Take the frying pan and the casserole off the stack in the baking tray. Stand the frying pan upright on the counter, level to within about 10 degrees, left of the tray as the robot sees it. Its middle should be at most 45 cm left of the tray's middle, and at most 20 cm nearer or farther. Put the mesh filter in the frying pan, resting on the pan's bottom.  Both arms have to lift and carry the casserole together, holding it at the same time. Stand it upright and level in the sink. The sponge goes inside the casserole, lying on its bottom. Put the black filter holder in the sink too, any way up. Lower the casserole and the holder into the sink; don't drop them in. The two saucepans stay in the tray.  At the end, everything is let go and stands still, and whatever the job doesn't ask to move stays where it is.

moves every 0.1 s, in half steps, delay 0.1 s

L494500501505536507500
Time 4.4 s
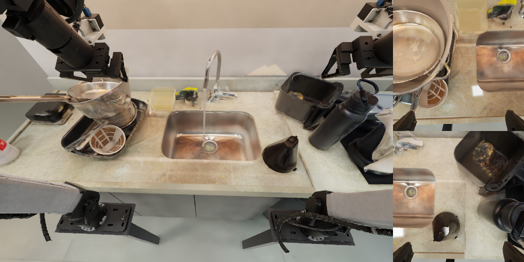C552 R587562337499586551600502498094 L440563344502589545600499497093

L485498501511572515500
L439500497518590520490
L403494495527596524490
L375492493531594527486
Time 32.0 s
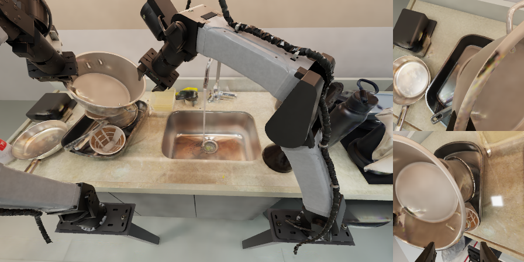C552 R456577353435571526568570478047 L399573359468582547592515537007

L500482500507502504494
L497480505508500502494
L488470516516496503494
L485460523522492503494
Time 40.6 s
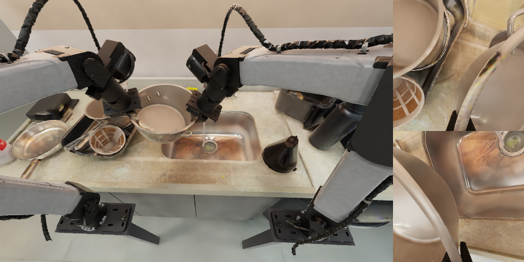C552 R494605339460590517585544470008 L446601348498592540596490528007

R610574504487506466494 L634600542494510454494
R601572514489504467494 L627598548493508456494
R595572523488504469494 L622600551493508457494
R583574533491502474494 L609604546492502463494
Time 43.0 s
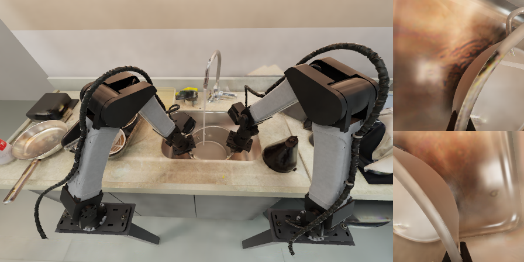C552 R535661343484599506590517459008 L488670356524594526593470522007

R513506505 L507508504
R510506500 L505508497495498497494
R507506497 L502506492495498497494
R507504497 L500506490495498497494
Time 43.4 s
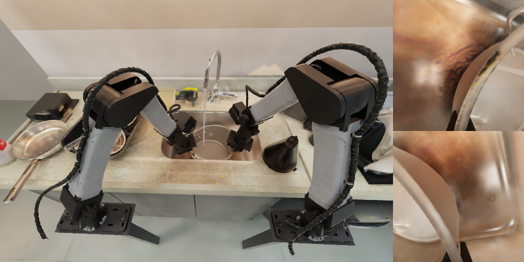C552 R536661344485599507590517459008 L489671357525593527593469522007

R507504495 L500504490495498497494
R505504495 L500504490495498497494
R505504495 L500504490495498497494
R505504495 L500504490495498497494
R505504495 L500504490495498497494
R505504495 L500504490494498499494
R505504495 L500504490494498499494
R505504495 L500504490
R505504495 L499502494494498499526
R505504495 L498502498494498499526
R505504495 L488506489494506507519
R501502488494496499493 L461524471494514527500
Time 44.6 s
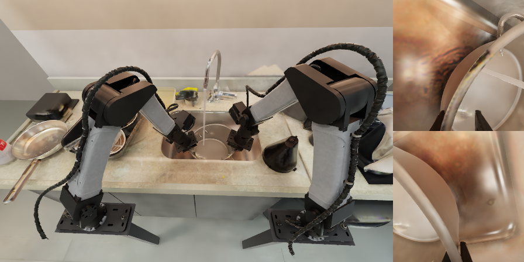C552 R537661346487599510589516458008 L493668360536590526585457531032

R501502478490496498494 L444498457496524538500
R503504470486498497494 L431470452499532543500
R485494482488500497494 L429424452506550546500
R468484495492500498493 L430394456516566549500
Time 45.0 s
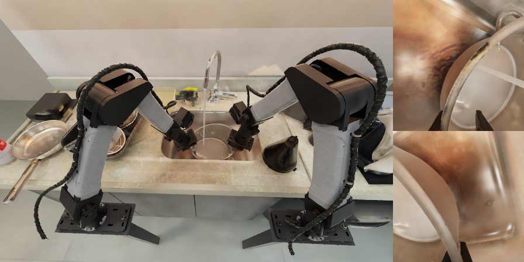C552 R537661346487599509589516457008 L492664358536590523586458530033

R451486499492500498493 L443374463524584548508
R432492503494498501494 L441380460531594556508
R416498508497496505493 L426418455530596570511
R408502510500494508493 L417446451529596580507
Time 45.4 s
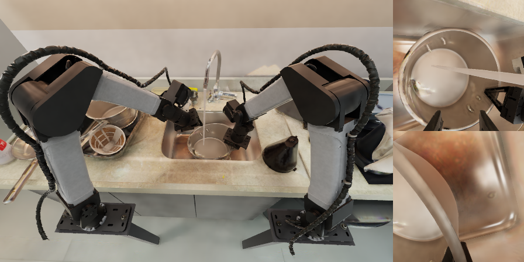C552 R532659345493600504588508453009 L500625362553579531585449486043

R399502521506488511493 L410468470531596581510
R392500527509486516492 L406478490534596579507
R415502522509484516492 L392504525534594577509
R437506515507486516492 L383526550532592577506
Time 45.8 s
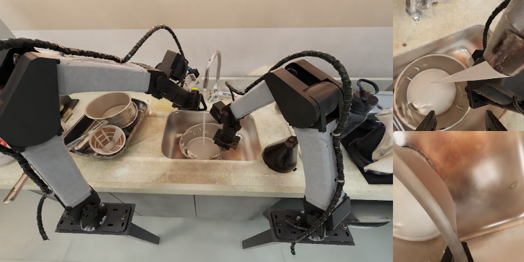C552 R523661345495600503588506453010 L502606365558576530576462448053

R456502513507488516524 L373566573526590577510
R464500513505488515524 L371610582515588581507
R471494504501488513518 L374630591510576578509
R467478499499486514500 L383628595509568572506
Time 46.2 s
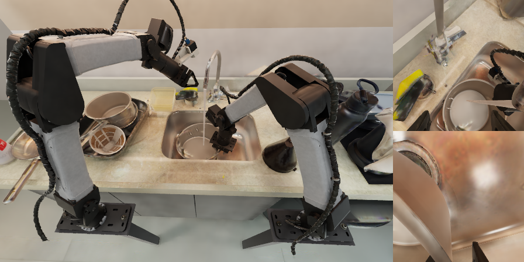C552 R522665345497600504589504454032 L493595388561572533558489419065

R471444494497478516500 L401614568504554564506
R476414487495472515500 L419606542501542560500
R495372478495454515500 L435616490488530557500
R514336472495438515500 L442626458478522555500
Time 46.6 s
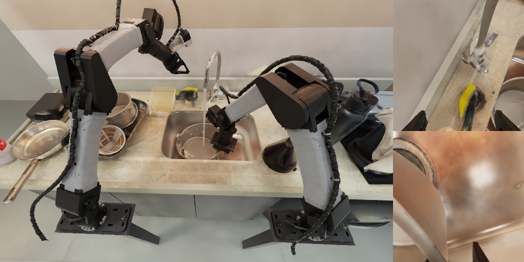C552 R523663344499600502590501456032 L486593411561570537544510411071

R542318466495422515512 L445636443472516553500
R564322453491412512512 L444636447472512553500
R574332443490404510514 L445634451472510551500
R575338439489398512508 L445634451472508553500
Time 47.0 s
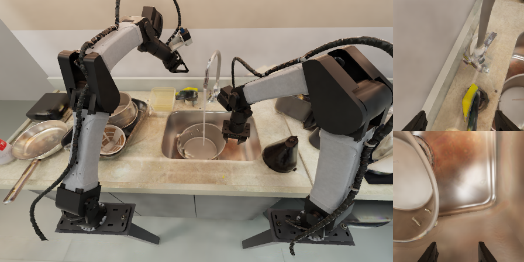C552 R537636341501600499599499486047 L486593410562570535539512409071

R569340448495394513512 L444630455472506551500
R564338459500394516508 L448612458477506548500
R565352463508396520516 L453578463485506540500
R571368456510396521513 L459540471491504533500
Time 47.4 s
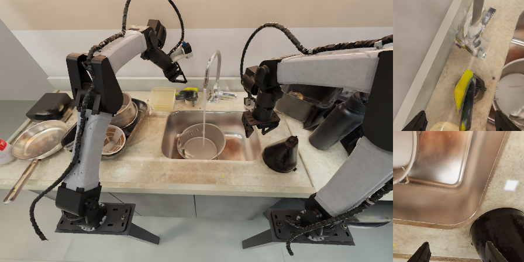C552 R554616336503600496597498525064 L483607407554580526536506407071

R584404436508410518523 L467516481496502526500
R586430425509422516517 L474504488498500518500
R564456432507442516515 L481498494499500512500
R540468447509454516507 L488492497501498506500
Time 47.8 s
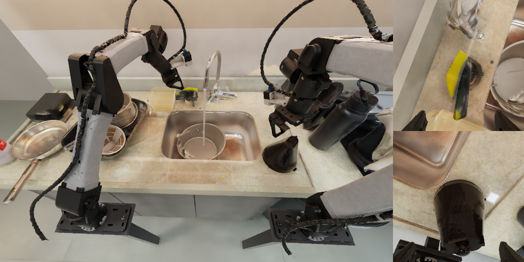C552 R572605328504600498588497548088 L480611404547585523533507406071

R503474478510464519500 L494490501
R479480491512468521500 L498494502
R467480501514474521500 L500492500
R467480503514478521500 L502492502
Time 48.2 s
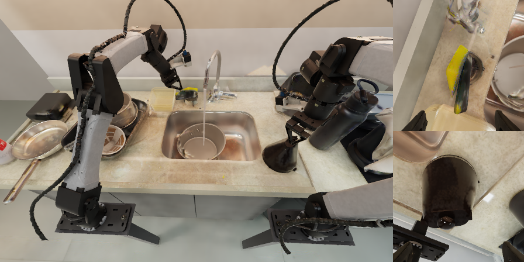C552 R579604323506600496583497556093 L478611404545586523533508406071

R466480505514482521500 L502492502
R466480505514484521500 L502492502
R466482505514486521500 L502492500
R468488505510490519500 L502492500
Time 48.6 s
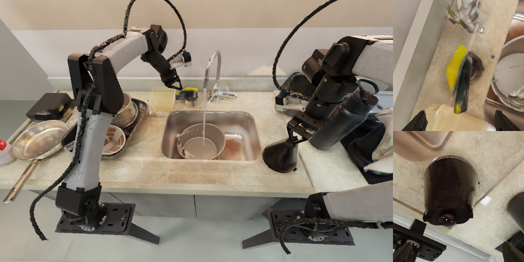C552 R579602323504600500580497560093 L478611404545586523533508406071

R474496507505494515500 L502492500
R480502506501496513500 L502492502
R487502505500498508500 L502492500
R491502504 L502492500
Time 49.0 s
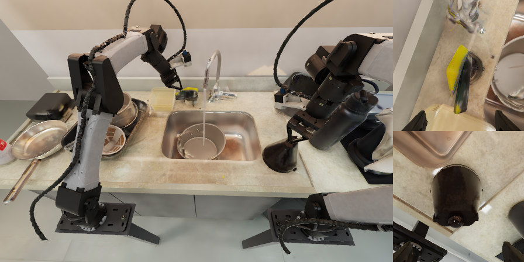C552 R576602323497600502578501563093 L478611404545586523534508406071

R496502501 L502492500
L502494500
L502494500
L502494500
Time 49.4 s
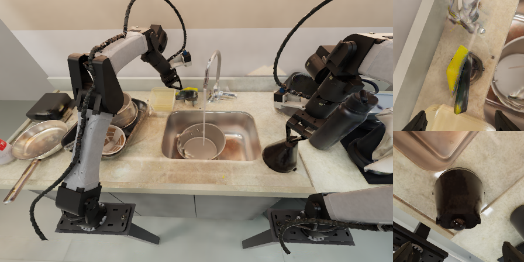C552 R575602323496600502578502563093 L479610404545586524534508406071

L500496500
hold
hold
hold
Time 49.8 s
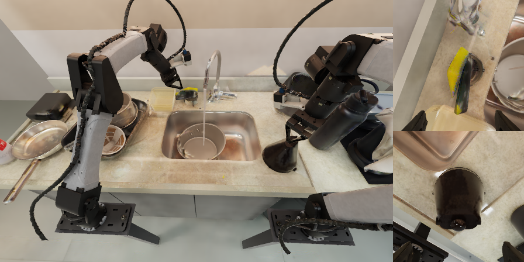C552 R575602323496600502578502563093 L479610404545586524534508406071

hold
L512520513502496500500
L525538528506492499500
L532560530504492499495
L536586522498492502495
L534596522495494505500
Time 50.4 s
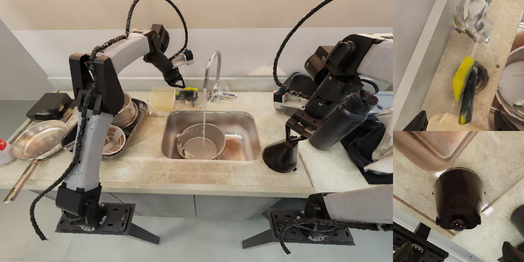C552 R575602323496600502578502563093 L482610407547583528536511407069

L528612522492494507500
L522620519490496508500
L518610518492498508500
L511578515494498507500
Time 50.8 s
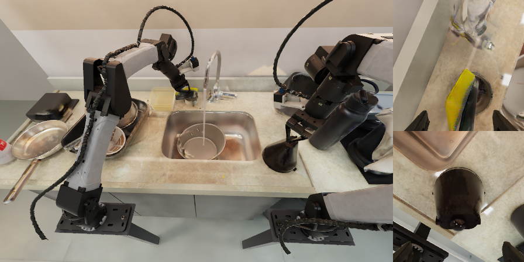C552 R575602323497600502578502563093 L488622409547584527536509407067

L505554513496498507500
L500542508497496505460
L499544506496496507460
L496552499494498509460
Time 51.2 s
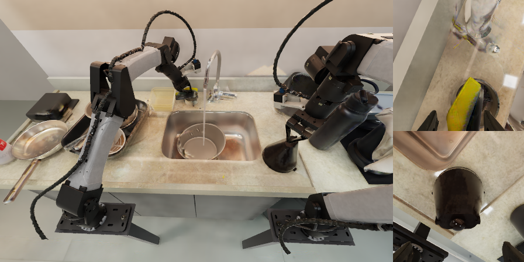C552 R575602323497600502578501563093 L489622410548583528537510408039

L494552499494498509471
L493552494492498508481
L492552490488498508500
L489530483488498508500
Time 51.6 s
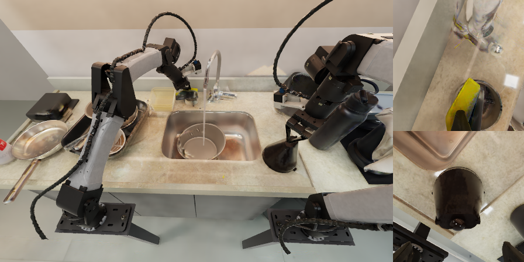C552 R575602323497600502578501563093 L490623411547583529537511408000

L489514477488498508500
L489498475490498508500
L489482477492498507500
L489482477492498507500
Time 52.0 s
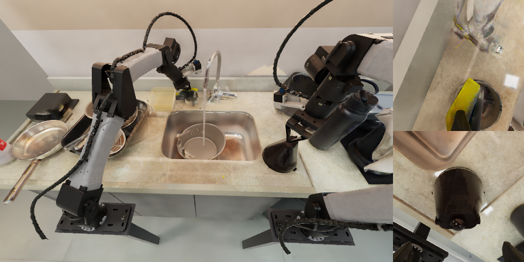C552 R575602323497600502578501563093 L490623411546584529537511408000

L490484479493500505500
L490486479493500505500
L490484481495500505500
L491486484495500503500
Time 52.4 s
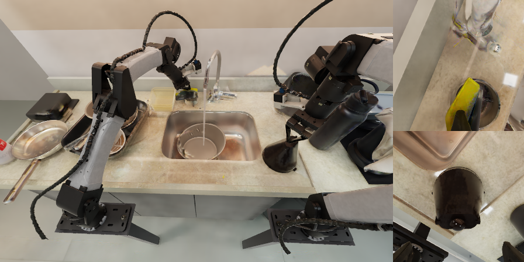C552 R575602323497600502578501563093 L489623410546584528537510408000

L491486484
L493486486
L494486490
L497488495
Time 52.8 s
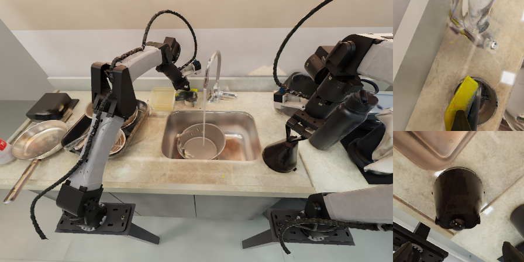C552 R575602323497600502578501563093 L488622408544586525537508408000

L500490500
L501490504
L503490505
L503492507
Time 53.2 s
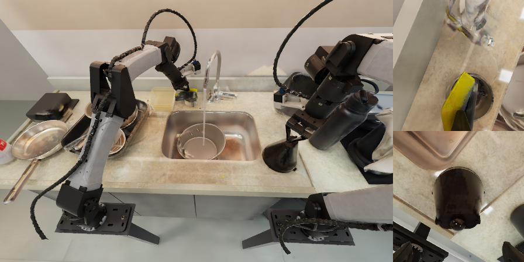C552 R575602323497600502578502563093 L488622407544587525537507408000

L503492507
L503494507
L503494507
L503494507
L503496505
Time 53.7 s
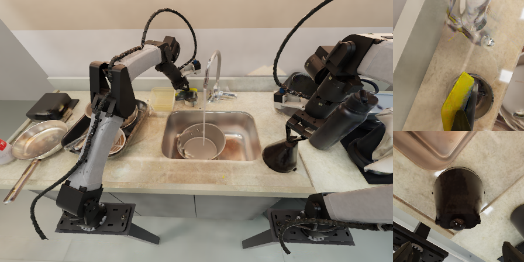C552 R575602323497600502578502563093 L488622408544586525537508408000

L503496503
hold
hold
hold
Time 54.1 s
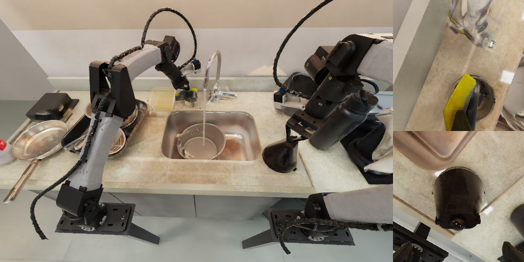C552 R575602323497600502578502563093 L488621408544586526537509408000

hold
L502494498499500496540
L506486499498502491540
L508486500498502489540
L510486502499504485522
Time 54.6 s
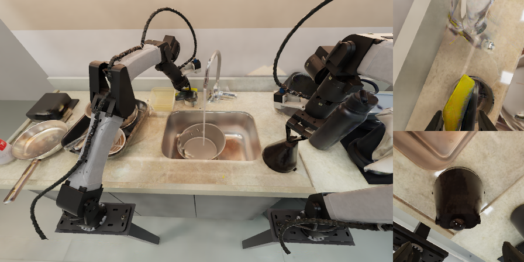C552 R575602323497600502578502563093 L489621408546585526537508407042

L508488510503502486514
L506488518505502485500
L501510515503500488500
L500532510500500490500
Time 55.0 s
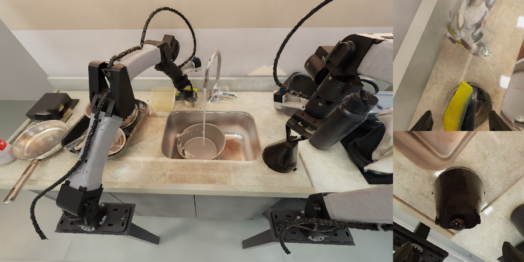C552 R575602323497600502578502563093 L491619409551582526536508407059

L496552499495500495500
L495560495493500496500
L496536499
L497518503
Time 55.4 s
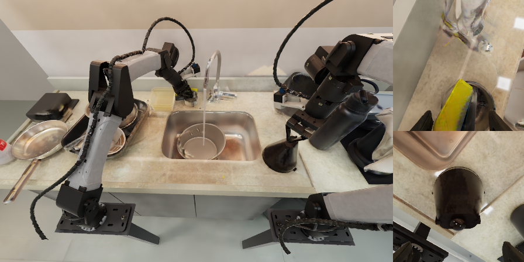C552 R575602323497600502578502563093 L490627407552582523535504407059

L498506508
L497506505
L498508502
L496508501
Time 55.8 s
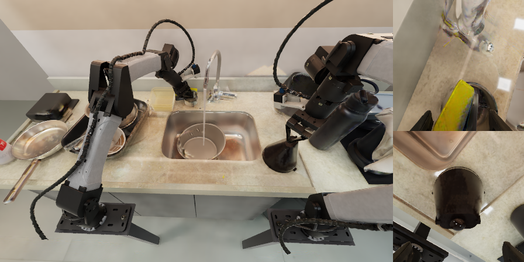C552 R575602323497600502578502563093 L490627408553582524535505407059

L496508501
L498510500
L498510498
L500510498
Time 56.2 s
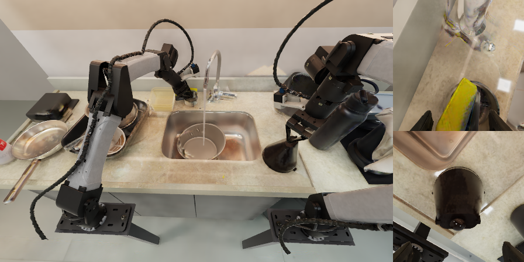C552 R575602323497600502578502563093 L490627409553581524536504407059

L500510498
L500508498
L500508498
L500506498498498502460
L498502498498498502460
L498502498498500502460
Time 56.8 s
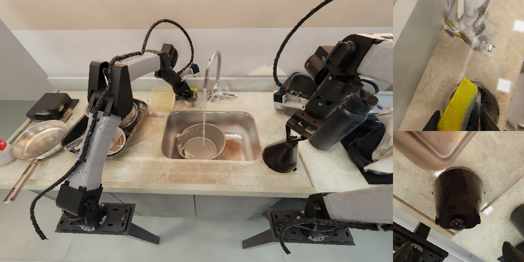C552 R575602323497600502578502563093 L490627408553581524536504407036

L498504498498500502470
L498502500500500502470
L498502500500500502470
L497504495496500501490
L496506491493500503490
L495490487
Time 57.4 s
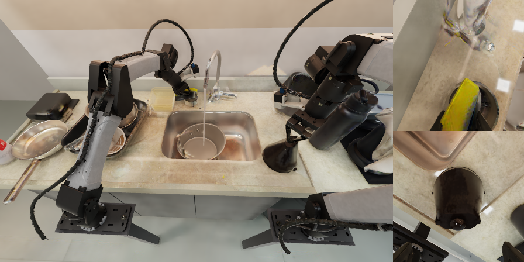C552 R575602323497600502578502563093 L490627408553581524536503407030

L495472485
L496454489500500500490
L499434494504500499490
L501434496506500499490
